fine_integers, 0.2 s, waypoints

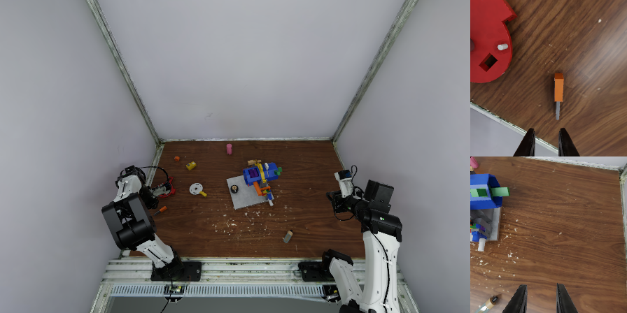R 229 -322 239, 73 13 -67, 17 -99 -1, 29. L 269 457 71, 5 -1 -100, -79 -61 -4, 24. Camera -130 49 910, 64 2 -77, 0 -100 -2
22915,-32247,23865,-27922,-2320,-12412,2937,26855,45745,7076,-28025,13810,-830,2438

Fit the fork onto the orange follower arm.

22925,-32250,23861,-27921,-2333,-12414,2852,25513,45456,6878,-28348,13777,-283,2417
